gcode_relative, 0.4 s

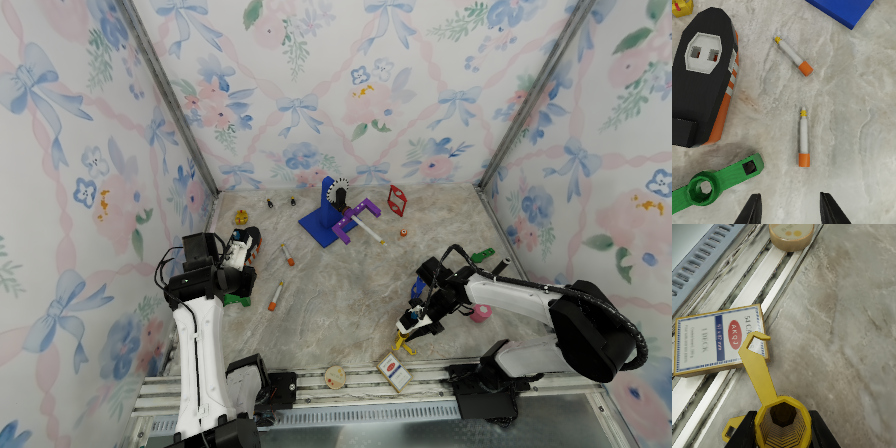R 111 -97 64, -33 62 -71, 89 45 -2, 29. L 228 324 213, 54 -14 -83, -24 -97 1, 34. Camera -123 113 859, 62 -3 -78, -5 -100 1

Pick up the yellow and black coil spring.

T1 G91 G1 X9.4 Y9.4 Z43.5 A-1.1 B-0.4 C-2.6 S0.0
T2 G91 G1 X-16.3 Y-33.0 Z-22.2 A1.0 B6.6 C-0.1 S46.0
